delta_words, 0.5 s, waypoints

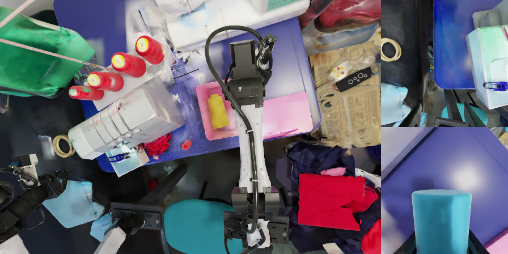R 14 769 101, 14 94 32, 88 3 -47, 52. L -577 617 -224, -3 94 35, 95 -8 29, 51. Camera 839, -23 97 -10, 97 24 0

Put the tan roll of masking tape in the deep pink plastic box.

R left 1 up 65 near 6 tipaway 2 ccw 8 tipright 5 close 5 L left 51 down 56 away 1 tipnear 1 tipright 1 close 1
